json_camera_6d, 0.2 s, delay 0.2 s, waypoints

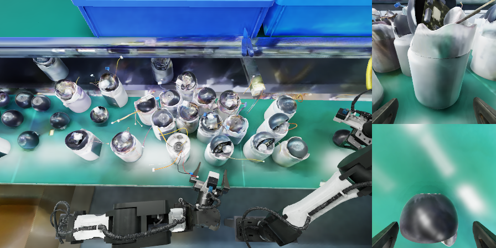R 626 46 815, -7 28 96, 63 -73 26, 93. L 97 166 782, 28 -85 45, 96 27 -9, 93. Camera 825, 0 -39 -92
{"right": {"position": [0.626, 0.046, 0.815], "rotation": [-0.771, -0.624, 0.125, 0.633, -0.729, 0.262], "gripper": 0.093}, "left": {"position": [0.097, 0.166, 0.782], "rotation": [0.043, -0.459, -0.887, 0.959, 0.267, -0.091], "gripper": 0.093}}

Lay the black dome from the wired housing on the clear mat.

{"right": {"position": [0.606, 0.002, 0.737], "rotation": [-0.771, -0.625, 0.124, 0.633, -0.728, 0.263], "gripper": 0.094}, "left": {"position": [0.097, 0.166, 0.782], "rotation": [0.043, -0.462, -0.886, 0.958, 0.271, -0.095], "gripper": 0.094}}
